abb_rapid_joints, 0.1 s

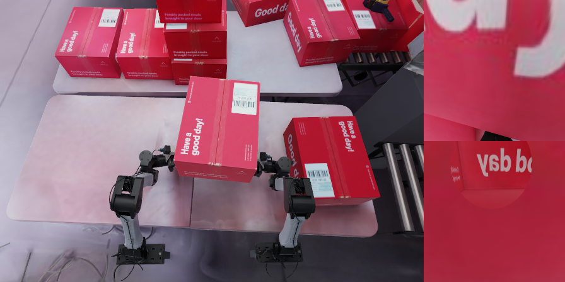R joints -2 119 47 80 -83 9, 380 -151 162, 15 99 2, 99 -15 -3, 0. L joints -6 122 55 73 76 -9, 408 101 167, 14 -99 3, -99 -14 4, 0. Camera -17 0 1248, 42 -1 -91, -1 -100 1
T_ROB_R: MoveAbsJ [-1.6,119.1,46.8,79.9,-82.7,8.9], vmax, fine, tool0;
T_ROB_R: g_MoveTo 0.0;
T_ROB_L: MoveAbsJ [-6.2,122.2,55.5,72.9,75.6,-8.6], vmax, fine, tool0;
T_ROB_L: g_MoveTo 0.0;

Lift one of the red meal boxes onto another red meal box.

T_ROB_R: MoveAbsJ [-2.0,123.4,44.5,81.7,-79.1,9.9], vmax, fine, tool0;
T_ROB_L: MoveAbsJ [-6.1,124.7,50.9,78.8,75.6,-10.9], vmax, fine, tool0;
